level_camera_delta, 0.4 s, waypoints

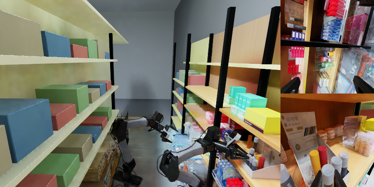R 559 490 708, 74 4 -67, -67 4 -74, 20. L 253 559 1047, 86 43 -28, -48 87 -14, 92. Camera 574, 0 21 98, 100 0 0

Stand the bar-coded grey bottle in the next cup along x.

R500501500499500501515 L500500500500500500499
